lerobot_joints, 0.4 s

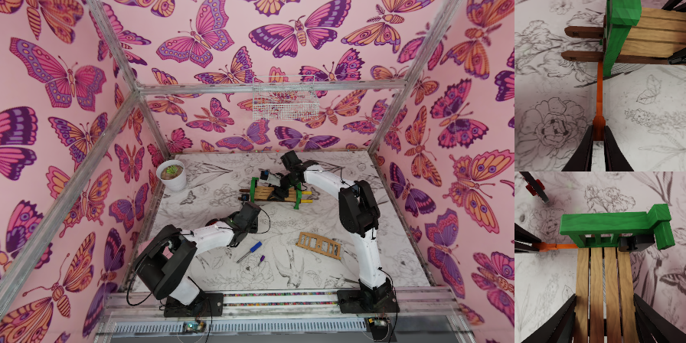R joints 28 129 104 -41 -32 -49, 421 17 76, 6 63 -77, 99 -11 -2, 66. L joints -40 89 40 -6 -19 -30, 306 117 47, 63 -10 -77, -9 -99 6, 15. Camera -125 71 887, 64 0 -77, -2 -100 -2
{"right_j1.pos": 27.8, "right_j2.pos": 129.2, "right_j3.pos": 104.2, "right_j4.pos": -41.2, "right_j5.pos": -31.9, "right_j6.pos": -49.3, "right_grip.pos": 71, "left_j1.pos": -40.0, "left_j2.pos": 88.5, "left_j3.pos": 40.2, "left_j4.pos": -6.5, "left_j5.pos": -18.9, "left_j6.pos": -29.7, "left_grip.pos": 16}

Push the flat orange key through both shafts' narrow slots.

{"right_j1.pos": 27.9, "right_j2.pos": 129.1, "right_j3.pos": 104.1, "right_j4.pos": -41.5, "right_j5.pos": -32.0, "right_j6.pos": -49.5, "right_grip.pos": 27, "left_j1.pos": -39.0, "left_j2.pos": 89.9, "left_j3.pos": 41.5, "left_j4.pos": -6.2, "left_j5.pos": -18.5, "left_j6.pos": -28.9, "left_grip.pos": 0}
